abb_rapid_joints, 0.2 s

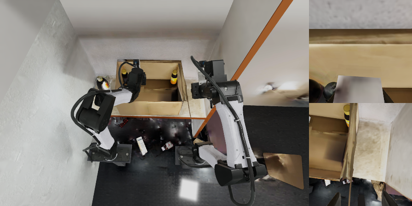R joints 10 63 78 -73 0 0, 246 -188 642, 54 9 -84, 17 -99 0, 47. L joints -22 98 47 22 -20 -10, 449 113 487, 90 2 -45, 2 -100 -1, 44. Camera -154 -14 1269, 46 3 -89, 4 -100 -1
T_ROB_R: MoveAbsJ [9.6,62.5,78.0,-72.6,0.3,0.3], vmax, fine, tool0;
T_ROB_R: g_MoveTo 47.1;
T_ROB_L: MoveAbsJ [-22.0,97.6,46.7,22.0,-20.1,-10.3], vmax, fine, tool0;
T_ROB_L: g_MoveTo 43.7;

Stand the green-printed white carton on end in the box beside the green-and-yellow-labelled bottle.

T_ROB_L: MoveAbsJ [-21.4,100.5,48.6,24.4,-19.0,-10.0], vmax, fine, tool0;
T_ROB_L: g_MoveTo 0.0;
